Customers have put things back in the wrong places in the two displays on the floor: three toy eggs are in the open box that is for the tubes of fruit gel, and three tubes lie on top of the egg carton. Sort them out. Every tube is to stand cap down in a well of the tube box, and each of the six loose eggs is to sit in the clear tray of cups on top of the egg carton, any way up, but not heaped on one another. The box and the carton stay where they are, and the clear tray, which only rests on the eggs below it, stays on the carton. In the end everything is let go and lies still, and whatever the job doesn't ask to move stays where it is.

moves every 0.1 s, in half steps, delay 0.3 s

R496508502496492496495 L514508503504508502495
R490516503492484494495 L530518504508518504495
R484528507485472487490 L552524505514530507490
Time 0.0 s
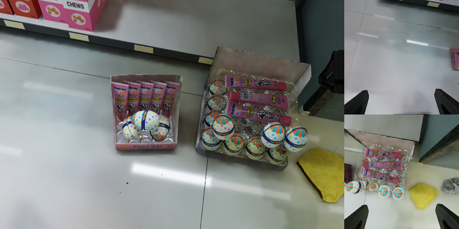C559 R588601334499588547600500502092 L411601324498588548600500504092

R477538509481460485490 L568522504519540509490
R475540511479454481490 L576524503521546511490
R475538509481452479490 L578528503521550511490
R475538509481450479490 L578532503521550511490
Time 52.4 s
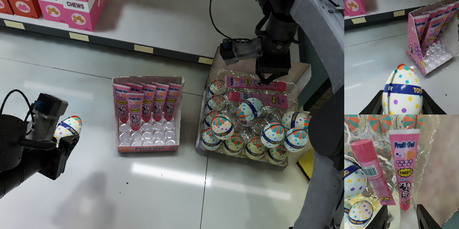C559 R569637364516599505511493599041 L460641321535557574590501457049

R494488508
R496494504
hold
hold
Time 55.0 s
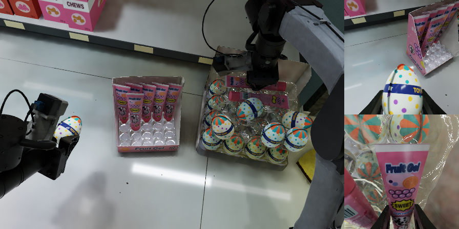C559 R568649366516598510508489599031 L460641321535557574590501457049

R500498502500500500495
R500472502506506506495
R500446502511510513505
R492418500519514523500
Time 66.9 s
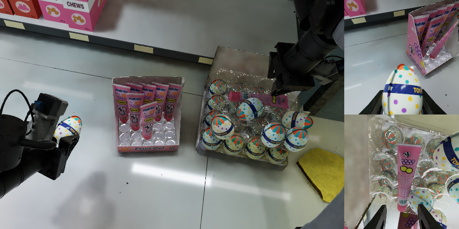C559 R571634354491599513504513401044 L460641321535557574590501457049

R508506498491508511500
R504502498493506510500
R498498496496502508500
R496496496498500506500
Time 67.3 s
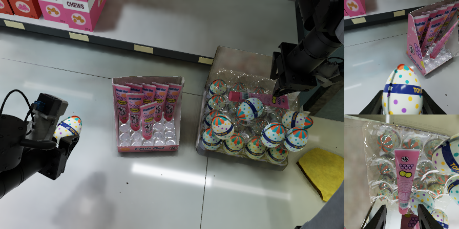C559 R573636355487599509499509400044 L460641321535557574590501457049

R496496494
R498498494
R498496494
R500496494
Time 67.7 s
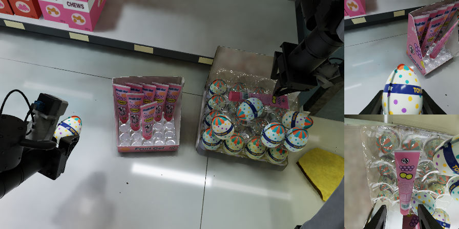C559 R573636355486599508498508400044 L460641321535557574590501457049

R500498498
hold
hold
hold
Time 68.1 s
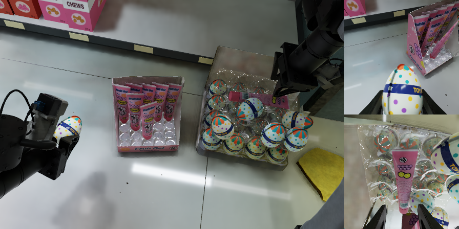C559 R573636354485599507497507400044 L460641321535557574590501457049

R498518498500500502500
R496538496498500504500
R495562492
R493572490
R493564490
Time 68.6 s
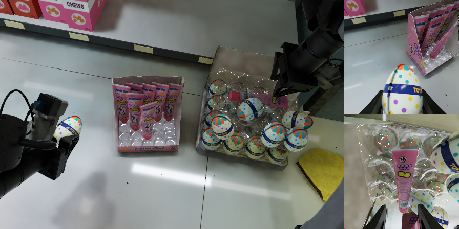C559 R573637354484598507497507400044 L460641321535557574590501457049

R493552490
R495534490
R495522490
R495514492
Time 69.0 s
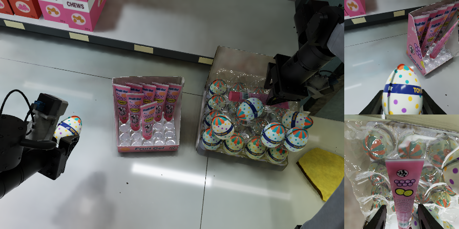C559 R573646355482598507497506400044 L460641321535557574590501457049

R495512492
R495512492
R496510494
R498504496
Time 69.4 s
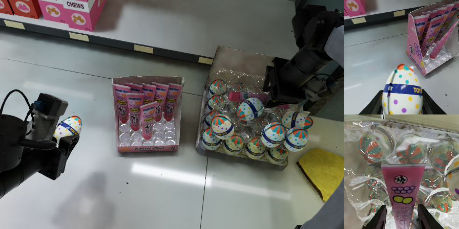C559 R573648354482598506497506400044 L460641321535557574590501457049

hold
R498498500500500500495
R500496500500500500495
R500496502502500500490
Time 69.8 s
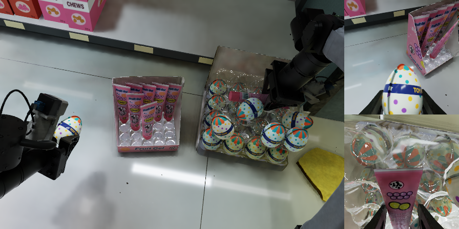C559 R572650353482598505497505400044 L460641321535557574590501457049

R500496502502500500490
R500496500500500500490
R500496500500500500490
R500496502500500500490
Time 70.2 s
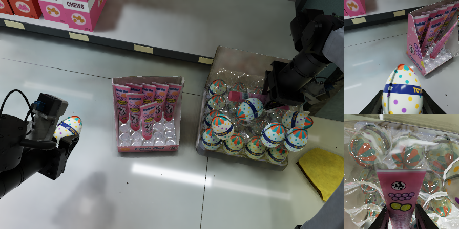C559 R572650353482598505497504400032 L460641321535557574590501457049

R500496502502500500490
R500498500502500500495
R500496500500500500495
R500470506504502498495
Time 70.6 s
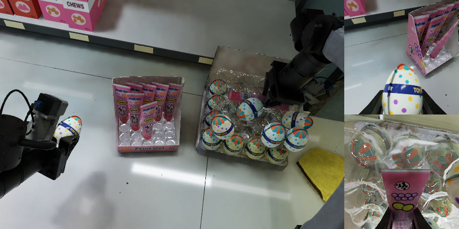C559 R572650353482598505497504400026 L460641321535557574590501457049

R501442512508504498505
R495406510518512495500
R488384501529516492500
R475376476537522490500
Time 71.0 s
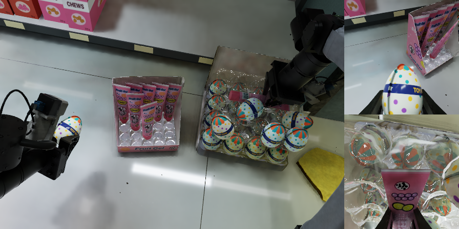C559 R573649353482598505496504400026 L460641321535557574590501457049

R470374462543528487500
R469394446543528483500
R469418446541528480500
R473454456536516474500
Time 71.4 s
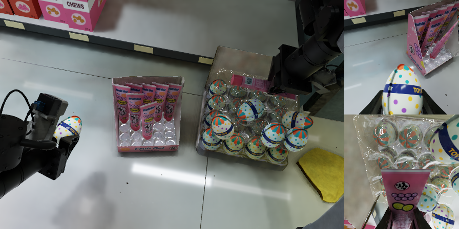C559 R569632352485597520490518402026 L460641321535557574590501457049

R476476468534508468500
R479500481528498462500
R483514487527490458500
R487518491527486458500
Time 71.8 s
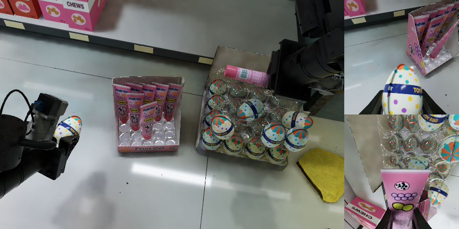C559 R560617343493590543487542410026 L460641321535557574590501457049

R489516491527482456500
R487512491527478454500
R485512491527476452500
R485512491527474452500
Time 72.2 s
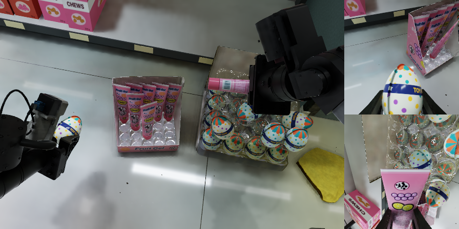C559 R552619340502583555502555417026 L460641321535557574590501457049

R485512491527474452500
R485510491529474452500
R483510491529476450500
R483508489527476450500
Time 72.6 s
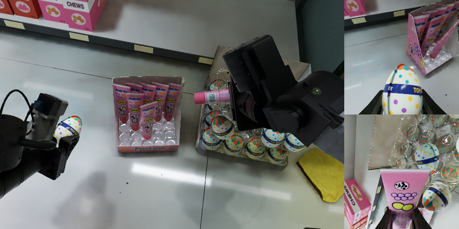C559 R545623338506574567525563427026 L460641321535557574590501457049

R483508491529476450500
R483508491529476450500
R485510489529476448500
R483508489529476448500
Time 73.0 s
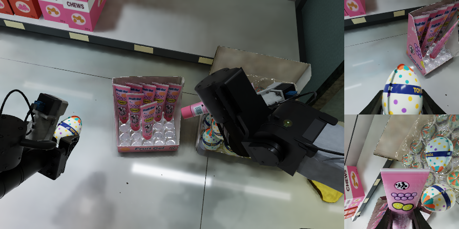C559 R538625336507563577548566442026 L460641321535557574590501457049

R483508487527474448500
R483510487527474446500
R481514487527476446500
R481516485528476444500
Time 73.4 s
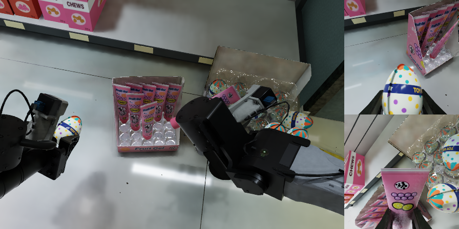C559 R530628334503548587569563463026 L460641321535557574590501457049

R479520485526476441500
R479528485524476437500
R477532485524476437500
R477534485524476435500
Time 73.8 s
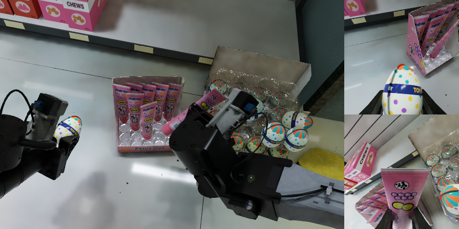C559 R524628332495536593580557482026 L460641321535557574590501457049

R475536482524476435500
R473538482524476433500
R471538482524476433500
R469540484524474435500
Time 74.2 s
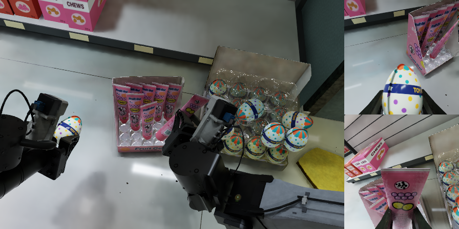C559 R517630330487523596590543503026 L460641321535557574590501457049

R469542486522474439500
R477540489515480447500
R484538499509486458500
R492530507504492472500
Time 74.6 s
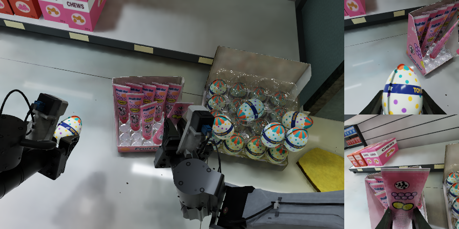C559 R512633328478512597596522519026 L460641321535557574590501457049

R495528512501494482500
R497524514501496486500
R501522516503498490500
R501522516501498490500
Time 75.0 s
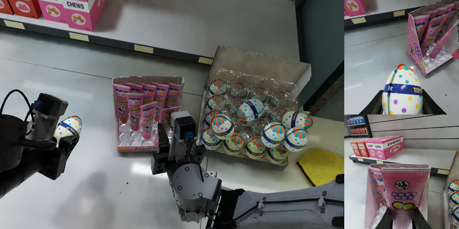C559 R509637328473511596596506526026 L460641321535557574590501457049

R501524516501498490500
R503520512501498490500
R502518508500500492500
R504514504500500492500
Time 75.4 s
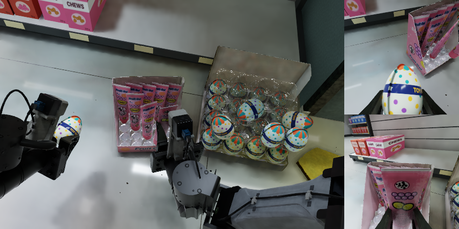C559 R508639330472511595596504528026 L460641321535557574590501457048

R504512504500500494500
R504510504500500494500
R504510504500500494500
R504510502500500494500
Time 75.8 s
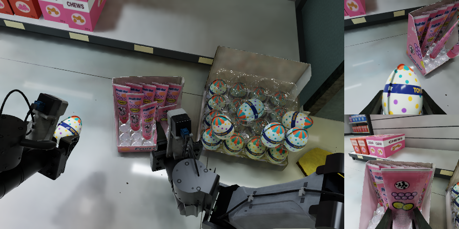C559 R508639331471511595596503528026 L460641321535557574590501457048

R504508502
R504506500
R502504500
hold
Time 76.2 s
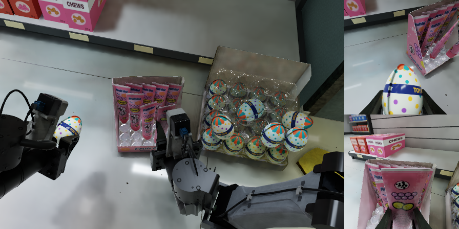C559 R508640331472511595596501529026 L460641321535557574590501457048

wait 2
R504504506500504500500
R507508514500506500500
R505512512
R502508508
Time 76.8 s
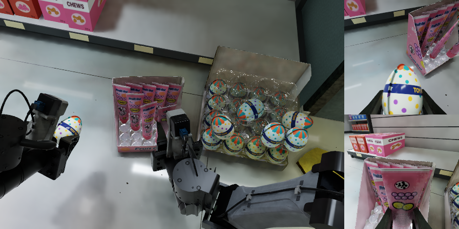C559 R508641331472512595596500529026 L460641321535557574590501457048

R498510504
R498512504
R498516502
R498520502
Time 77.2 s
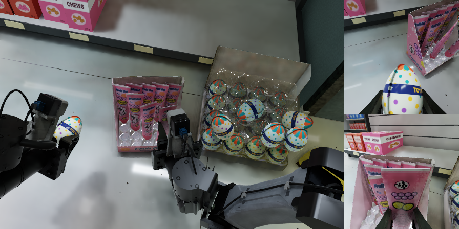C559 R509643333473512596596500527026 L460641321535557574590501457048

R500518502
R500520500
R500518500
R500518500
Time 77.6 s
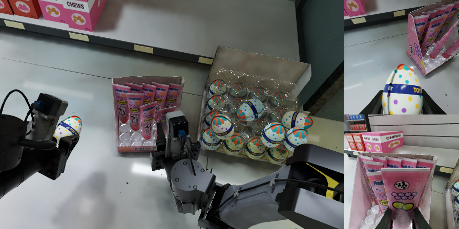C559 R508645333473511596596500527026 L460641321535557574590501457048

R500512500
R500512500
R500512502
R500514500
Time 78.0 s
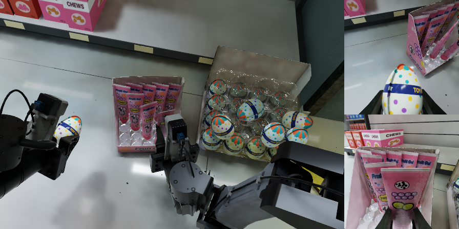C559 R508649333473512596596500527026 L460641321535557574590501457048

R500510500
hold
hold
hold
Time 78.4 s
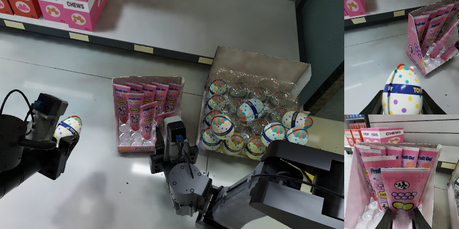C559 R508650333473512596596500527026 L460641321535557574590501457048

R500500500500500500524 L520484505498502500500
R500500500500500500524 L540468508496504500500
R505494482494500498514 L559448516498504498500
R510490465488500497500 L567438522500502496500
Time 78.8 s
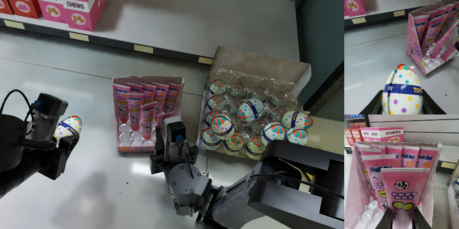C559 R508651333473512596596500527035 L460641321535558574590501456048

R515472453488502501500 L565438522498500498500
R523446447485502511500 L567442526498500498500
R541440448481504511500 L568444528498500498500
R549434451479506513500 L570450528498500498500
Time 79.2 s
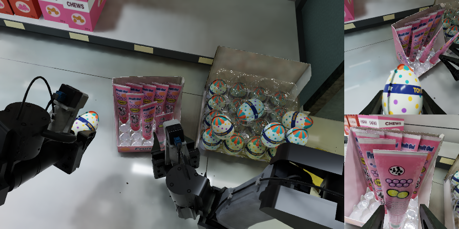C559 R510653331474520595596493528048 L470635322538560570587501451048

R554430463481508517500 L570456528498500498500
R557428477481508517500 L570460528498500498500
R553418487481506521500 L568464528496502500500
R528426494485502523500 L551472523
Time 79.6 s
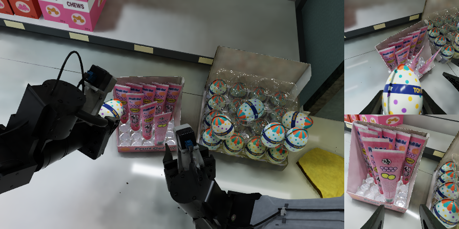C559 R520648321478537590595487529048 L484627327541562567586500448048

R532432498485502521500 L555476525498500500500
R544440497479500511500 L561480526498502500500
R556434497475500511500 L574480533498504500500
R532434498483498515500 L555484525
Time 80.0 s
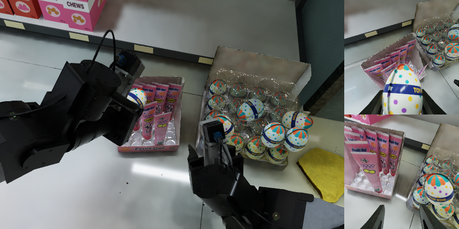C559 R530641318480547586596490527049 L494624330542564565584499446048

R532440500483494513500 L557488526498502500500
R546448499480492505500 L562492528496504500500
R560442502476492505500 L574494533496504500500
R536444498484490507500 L559498524
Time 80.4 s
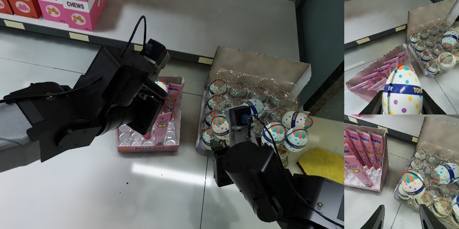C559 R540635319483557581597494525049 L503622334543565563583499444048

R532448498484486505500 L561502522496506500500
R542452497480486501500 L567504526496506500500
R556444501478486501500 L578508533496508500500
R532450502486482503500 L561512522494508502500
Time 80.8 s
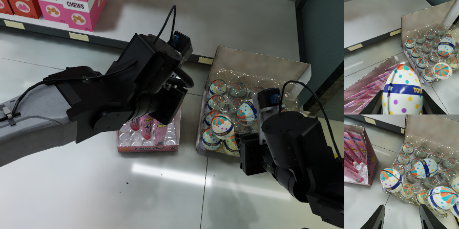C559 R551630320486568572597496522049 L513622339544566561582499443048

R516458501490480503500 L563516524494508502500
R514466497488480501500 L568516528496508500500
R524462499490486499500 L580520533496510500500
R512464501496486502500 L576532531494510502500
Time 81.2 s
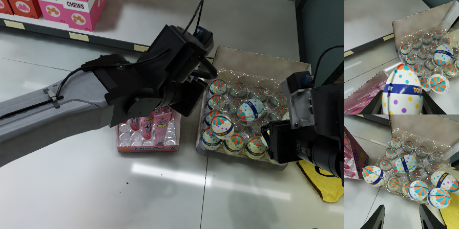C559 R563625320488577562598498522049 L523625344544569558580499441048

R498472498502488502500 L570532528496510504500
R490476495506488502500 L561526524496510502500
R492478496504492502500 L551520517498510502500
R494480496504496502500 L541514513498508502500
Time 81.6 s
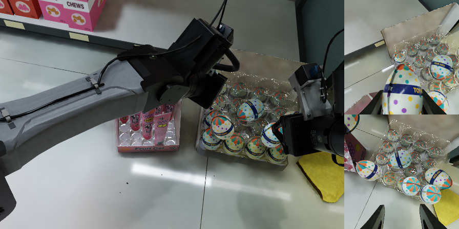C559 R567623321487582555597499524049 L533628350545570556579497439048

R496478496504498502500 L535514510500508502500
R498482498 L532514508500508502500
R498488498 L528516506498506502500
R498494498 L526516506498506502500
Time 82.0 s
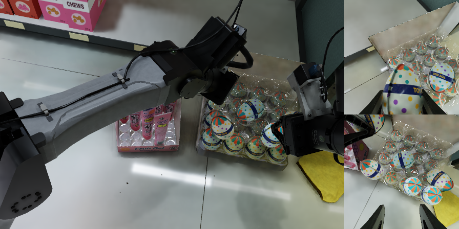C559 R566622321485582555596499527049 L540631354546571554578497437048

L526514506498506502500
L526514504498506502500
L524514503500506502500
L518514499500506502500
